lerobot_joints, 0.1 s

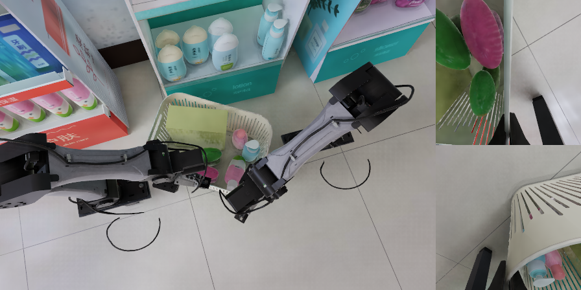R joints 112 94 50 -49 3 -22, -87 -97 19, 6 -6 -100, 72 69 0, 5. L joints -92 78 34 -45 -3 29, 7 135 17, 5 -1 -100, -86 51 -5, 3. Camera -153 43 854, 25 -7 -97, -27 -96 0
{"right_j1.pos": 111.6, "right_j2.pos": 94.5, "right_j3.pos": 50.1, "right_j4.pos": -49.3, "right_j5.pos": 2.7, "right_j6.pos": -22.0, "right_grip.pos": 5, "left_j1.pos": -92.2, "left_j2.pos": 78.0, "left_j3.pos": 34.1, "left_j4.pos": -44.9, "left_j5.pos": -2.6, "left_j6.pos": 28.8, "left_grip.pos": 4}

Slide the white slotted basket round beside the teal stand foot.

{"right_j1.pos": 109.7, "right_j2.pos": 87.3, "right_j3.pos": 43.5, "right_j4.pos": -49.3, "right_j5.pos": 6.3, "right_j6.pos": -37.1, "right_grip.pos": 0, "left_j1.pos": -93.8, "left_j2.pos": 81.5, "left_j3.pos": 38.6, "left_j4.pos": -42.7, "left_j5.pos": -1.7, "left_j6.pos": 19.6, "left_grip.pos": 0}
